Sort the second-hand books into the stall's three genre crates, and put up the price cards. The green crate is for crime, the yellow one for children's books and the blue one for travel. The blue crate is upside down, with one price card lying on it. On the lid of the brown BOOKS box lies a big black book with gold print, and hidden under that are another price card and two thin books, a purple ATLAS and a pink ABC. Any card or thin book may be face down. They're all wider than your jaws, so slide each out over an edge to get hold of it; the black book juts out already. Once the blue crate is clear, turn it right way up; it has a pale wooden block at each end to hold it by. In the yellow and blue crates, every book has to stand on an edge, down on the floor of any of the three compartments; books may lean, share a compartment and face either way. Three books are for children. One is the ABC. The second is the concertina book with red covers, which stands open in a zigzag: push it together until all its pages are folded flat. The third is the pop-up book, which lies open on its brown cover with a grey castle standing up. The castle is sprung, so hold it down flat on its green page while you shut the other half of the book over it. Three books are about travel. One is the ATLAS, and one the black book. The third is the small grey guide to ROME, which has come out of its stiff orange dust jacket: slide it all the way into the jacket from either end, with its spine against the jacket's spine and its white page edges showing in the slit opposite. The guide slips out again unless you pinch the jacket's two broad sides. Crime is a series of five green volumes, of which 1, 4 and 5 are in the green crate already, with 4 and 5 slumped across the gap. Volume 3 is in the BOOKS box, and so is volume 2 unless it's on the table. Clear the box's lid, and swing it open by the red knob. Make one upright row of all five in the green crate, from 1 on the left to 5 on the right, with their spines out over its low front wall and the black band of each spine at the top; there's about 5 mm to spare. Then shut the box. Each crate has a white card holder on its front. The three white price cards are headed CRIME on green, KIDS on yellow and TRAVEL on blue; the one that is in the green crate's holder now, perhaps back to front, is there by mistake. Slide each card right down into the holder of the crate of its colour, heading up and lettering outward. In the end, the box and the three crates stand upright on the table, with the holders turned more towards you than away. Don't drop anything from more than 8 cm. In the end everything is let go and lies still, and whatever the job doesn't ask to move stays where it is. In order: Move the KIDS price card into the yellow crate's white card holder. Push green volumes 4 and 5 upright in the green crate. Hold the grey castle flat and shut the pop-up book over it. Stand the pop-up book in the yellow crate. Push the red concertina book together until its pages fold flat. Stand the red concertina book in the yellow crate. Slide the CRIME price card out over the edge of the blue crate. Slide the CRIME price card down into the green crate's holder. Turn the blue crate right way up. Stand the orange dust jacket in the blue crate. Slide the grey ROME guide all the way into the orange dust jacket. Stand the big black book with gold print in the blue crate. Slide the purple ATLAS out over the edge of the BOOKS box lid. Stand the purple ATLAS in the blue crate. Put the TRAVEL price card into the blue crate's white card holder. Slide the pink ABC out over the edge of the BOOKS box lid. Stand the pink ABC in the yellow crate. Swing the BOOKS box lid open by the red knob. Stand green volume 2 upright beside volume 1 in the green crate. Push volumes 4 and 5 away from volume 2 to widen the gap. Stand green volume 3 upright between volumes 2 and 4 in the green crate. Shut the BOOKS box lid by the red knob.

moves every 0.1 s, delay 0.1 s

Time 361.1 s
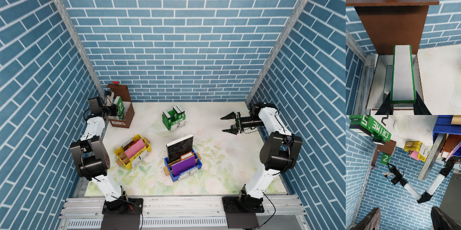C550 R567661368407535511502533406064 L410670411511550586599499488026

L501504500
L500503500
L500503501
L500503501
L500503501
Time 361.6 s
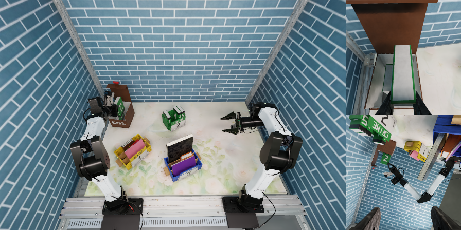C550 R567661368407535511502533406064 L410671411512550586599499487026

L499503501
L499502501
L499503501
R493503504504497496500 L503495502502499498490
R486505507508494492500 L506488503503499496490
R472508522518490482500 L511481503505499493490
R459509534527487473500 L515474504506499491490
R450504550535491469500 L519470503506499488490
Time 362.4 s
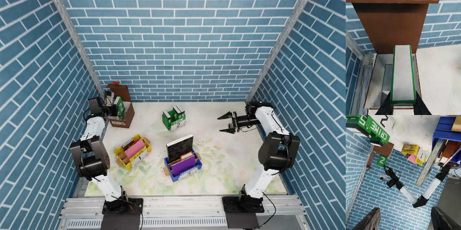C550 R564662369408539508508536407064 L410671411512550586599497488026

R448500562539497468500 L525467503506500487490
R448493570539507472494 L531467501505500484490
R448484576540514476494 L533470499504500481490
R447475578539522483494 L542476497500500475490
R446468579539527489500 L551481496497501469490
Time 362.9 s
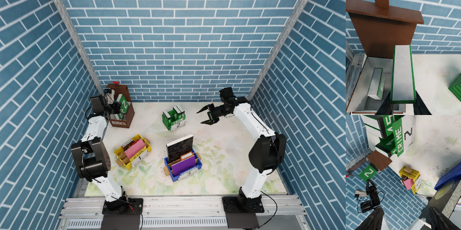C550 R536664385427566520538563432058 L418665412518546587598480490026

R444462576537533498500 L553484497493498464490
R442458573537536505500 L553486497491495460490
R443456562533536512500 L557483499487491452490
R444453553532534517500 L563478501485488445490
R458456543526528518500 L567472502483487440490
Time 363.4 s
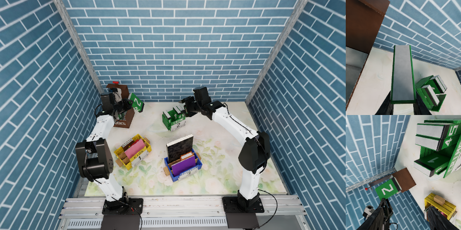C550 R510658402442556560526582449057 L438663412535544583580439499026

R472460535521522517500 L568467503482486437490
R489465528516516513500 L563465502481486439490
R499469523513512510500 L557464502481487442490
R503473518510509507500 L542468502485489453490
R501477514509506506500 L530472503489490463490
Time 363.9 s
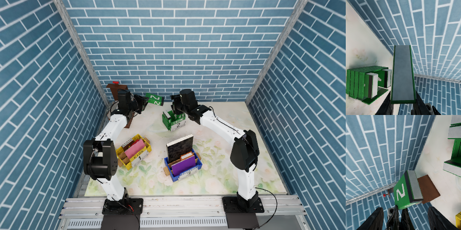C550 R499654408449541576510590458057 L465657412551535579522406527026

R500480512508505505500 L514479504494492476490
R500482512507505505500 L505483504497493486490
R500484510506504504500 L500487504500495492490
R499488507505502503500 L500488504502496495490
R499493503503501502500 L500488503503497497490
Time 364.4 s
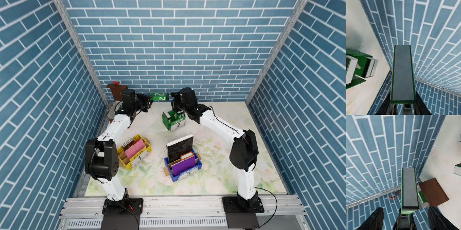C550 R499650411451535580505593463057 L471653412554530579498407537026

R499497501 L501489503503497498490
L500491502503498499490
R500502500 L500492501
R500502500 L501494500
R500502499 L501495500
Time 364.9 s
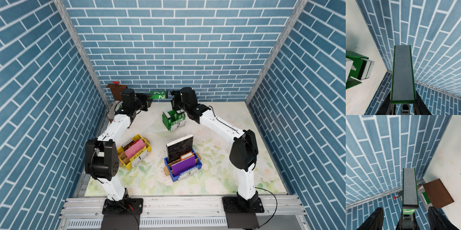C550 R499648412451532581503594465057 L471652413552528581495407535026

R499502499 L502496499
L501497499
L501498499
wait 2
R498504507
R496507514499499500500
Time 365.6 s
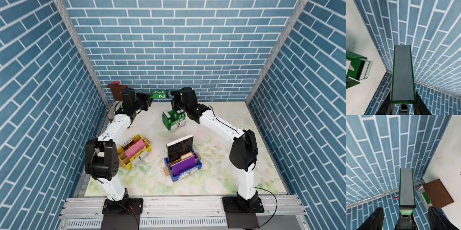C550 R499648412451532581503594465057 L471651414552527581495406534026

R493510520
R495513520498498500500
R497512517
R497509513
R496505510
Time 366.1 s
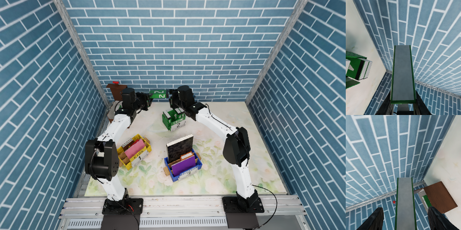C550 R496651419450532581503593465057 L471650414552527581495406534026

R495503507
R496504506
R497506506
R497507506
R496508507
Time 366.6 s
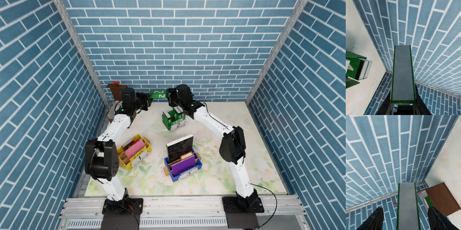C550 R494652422450531580502594465057 L471650413552527581495406534026

R498506505
R499505502
R501504500
R501503500499499500460
R501502500499499500460
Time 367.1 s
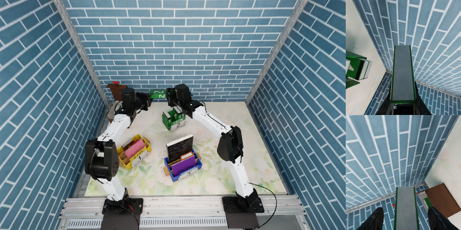C550 R493653423450532580503593465047 L471650413552527581495406534026

R501502500499499500463
R502502500499499500475
R502502501499500500475
R502502501499500500475
R502502501
R502502501
R501501501
R501501501
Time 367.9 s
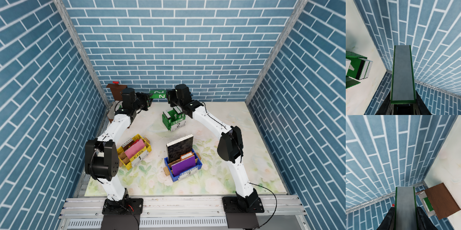C550 R493653423449533580503593464026 L471651413552527581495406535026

hold
hold
L500500500500500500521
L500500500500500500521
L500500500500500500519
R498494500 L499503501
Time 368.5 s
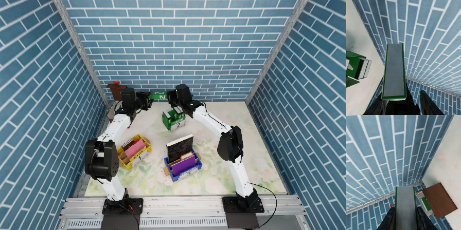C550 R493655424449535579504592462026 L471650413553526581495406534045

R497493499503500500490 L499504501
R497493499503500500490 L499504501
R498493499503500500490 L494502495
R498493499 L489500489
R499493500 L487498482
R500495500 L485499479
R501498500 L486503480
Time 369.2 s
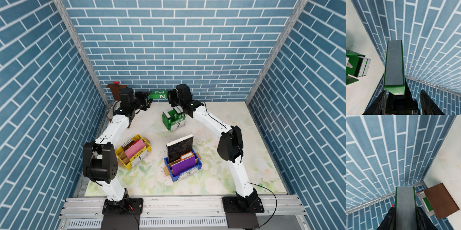C550 R493654424449533579503593463026 L470646410553524581495405532046

R500497499 L489514484495500500500
R500497499 L492525489492500500500
R500497499 L493530492491500501500
R500497499 L493528492491499501500
R499497499 L493525491491500501500
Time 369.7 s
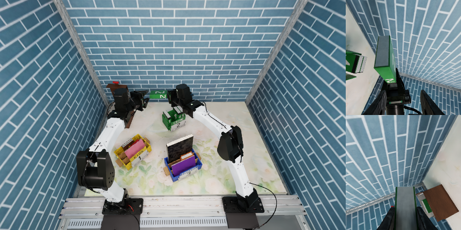C550 R494654424450533580504593464026 L466641405553521582495404528046

R499497499 L492523490492500500500
R500497499 L492524491492500500500
R500497499 L494527494491499500500
R500498499 L497528497491500501500
R500497499 L497529498491500501500
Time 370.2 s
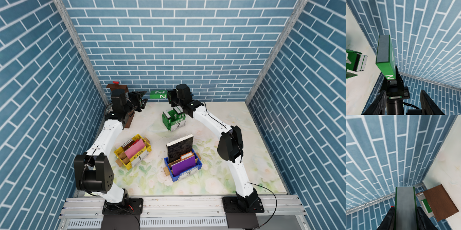C550 R494654424450533580504593464026 L465640403553520583494404527046

R499498499 L498529498491500501500
R500498499 L498528498491499500500
R500498499 L497525499492499500500
R500498499 L498517500495499500500
R500498499 L498509501
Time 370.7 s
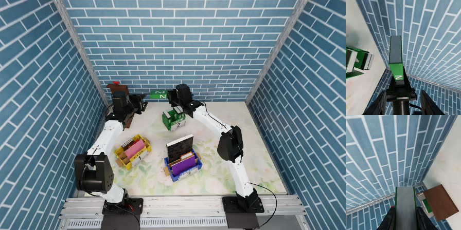C550 R494654424450533580504593463026 L464645402553526581495406533046

R500498499 L499505501
R500498499 L499503502
R500498499 L499501502
L499501502
R500498500
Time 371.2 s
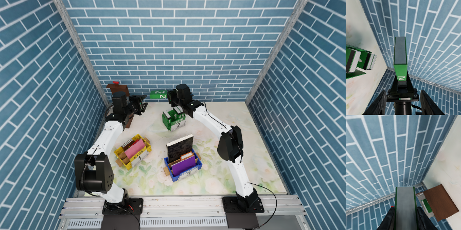C550 R494655424450534580504593463026 L464646402552527581495406534046

R500497500
R500497500
R500497500
R500497500
R501498499503498495490
R502498499506496489490
R503500497512491476490
R505501495517488466490
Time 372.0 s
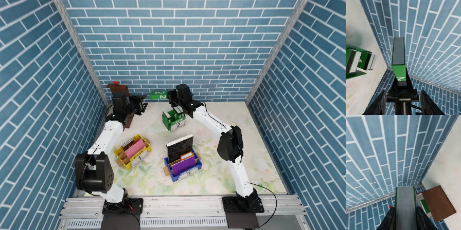C550 R494655424450534580509594466026 L464647402552527581495406534046

R507503493521483455490
R509504491523480448490
R510505490525478444490
R510505489526476442490
R510505489526474442490
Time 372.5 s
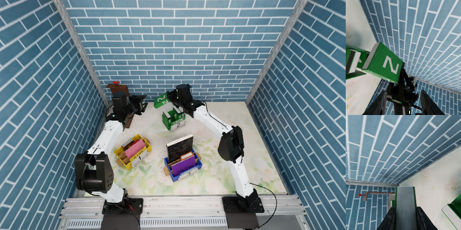C550 R495656423451539578559580497026 L464647402552526581495406534046

R511507489525473441490
R510510489523474444490
R510513489521474447490
R509514491516479457490
R508515492512483466490
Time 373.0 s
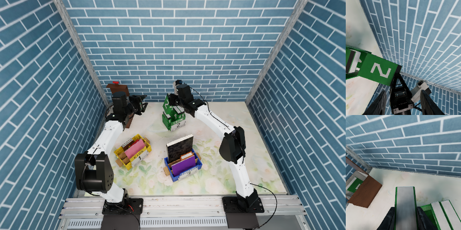C550 R497658420453545576588527539026 L464647402552526581495406534046

R507512494507489478490
R506508495504493486490
R505504497502497492490
R505500498501498495490
R504498498501499497490
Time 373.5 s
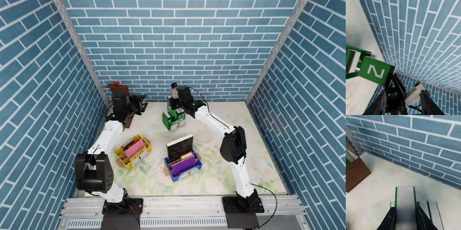C550 R498662418454549574586504551026 L464647402552526581495406534046

R504498498
R504498498
R503500499
R503502500
R502505501
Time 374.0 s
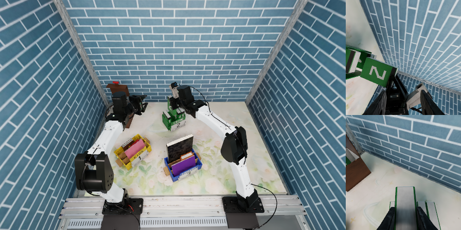C550 R499660418454549574585502552026 L464647402552526581495406534046

R502505500
R501504500
R500503500
hold
hold
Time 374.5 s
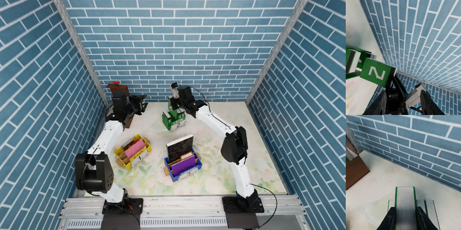C550 R500661418455550574586501552026 L464647402552526581495406534046

hold
R499507501499501500490
R500513502498501501490
R499520501
R498524501498500503490
R498522503499500504490
R498516504501500506490
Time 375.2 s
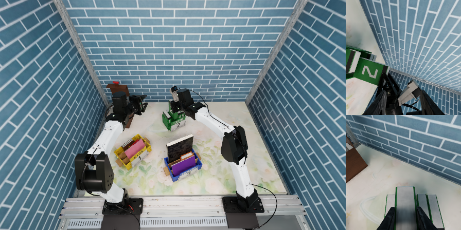C550 R500669417456554572586502551026 L464647402552526581495406534046

R497511506502500507490
R496510505502500507490
R494508507502500507490
R492508509502500508490
R491510512502500507490
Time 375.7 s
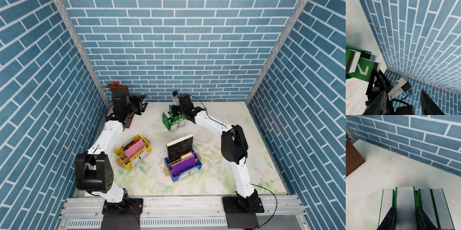C550 R501677417454554571586506551026 L464647402552526581495406534046

R491517513500500506490
R493528512499500505490
R493538510497500504490
R494543508497500503490
R495543506496500503490
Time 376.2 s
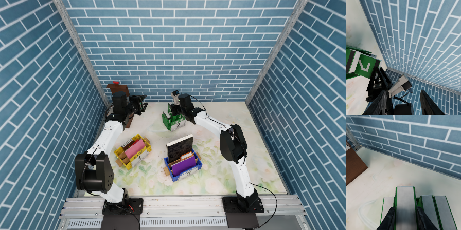C550 R499678420451549572586510551026 L464647402552526581495406534046

R495536505497500502490
R495532505498500502490
R496529505
R496529504
R496529504
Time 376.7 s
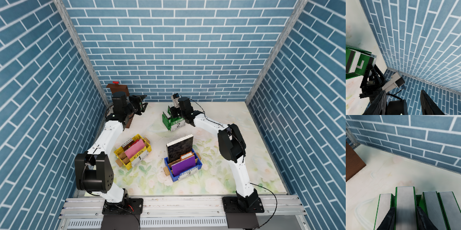C550 R499684420451549572585512551026 L464647402552526581495406534046

R496531504
R496531503497500501490
R497533503497500501490
R497532503497499501490
R497529503497499501490
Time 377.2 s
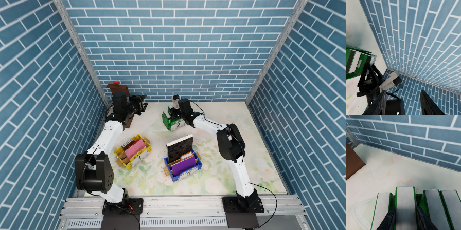C550 R499687420450549572585512551026 L464647402552526581495406534046

R497526503
R497523503
R497523503
R497524502
R498522501
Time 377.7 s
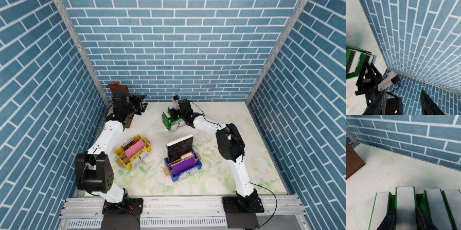C550 R499689420449548571585513551026 L464647402552526581495406534046

R499514501
R499504500
hold
R499498500
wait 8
R499499500500500500514
R499499500500500500508
